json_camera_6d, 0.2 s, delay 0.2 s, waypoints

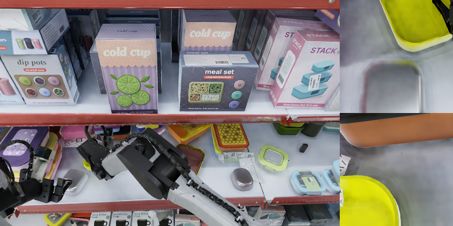R -239 165 881, -15 -4 99, 99 6 15, 34. L -359 207 702, 19 1 98, 97 18 -19, 93. Camera 757, 1 -73 -68
{"right": {"position": [-0.239, 0.165, 0.881], "rotation": [0.065, -0.997, -0.033, 0.987, 0.059, 0.152], "gripper": 0.034}, "left": {"position": [-0.359, 0.207, 0.702], "rotation": [0.181, -0.983, -0.029, 0.965, 0.184, -0.186], "gripper": 0.093}}

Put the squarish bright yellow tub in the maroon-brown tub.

{"right": {"position": [-0.239, 0.167, 0.882], "rotation": [0.049, -0.998, -0.029, 0.987, 0.044, 0.153], "gripper": 0.000}, "left": {"position": [-0.359, 0.207, 0.701], "rotation": [0.182, -0.983, -0.030, 0.964, 0.185, -0.191], "gripper": 0.092}}
